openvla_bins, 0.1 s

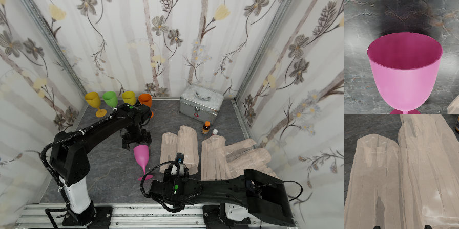R 22 237 683, 6 -38 92, 99 14 -1, 36. L -171 165 736, 2 73 68, 97 -19 17, 94. Camera 797, 0 -63 -78

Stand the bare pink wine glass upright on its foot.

125 131 116 118 127 125 97 129 137 136 128 127 128 255
